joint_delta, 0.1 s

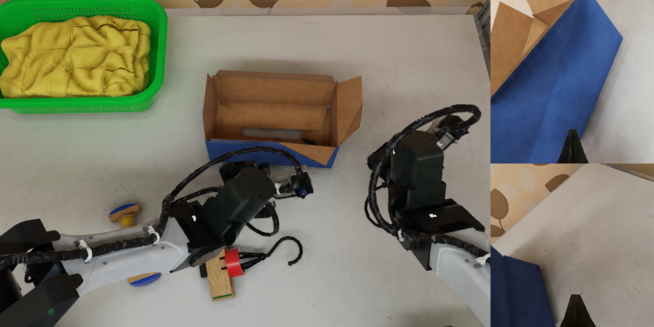R joints 12 71 34 -1 20 45, 354 -291 123, 80 -18 -58, -48 -78 -41, 0. L joints -56 106 57 13 -25 39, 328 -54 89, 75 -38 -54, -65 -31 -69, 0. Camera 14 -27 834, 40 1 -92, 0 -100 -1

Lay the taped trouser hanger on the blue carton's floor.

L467495429598453492500
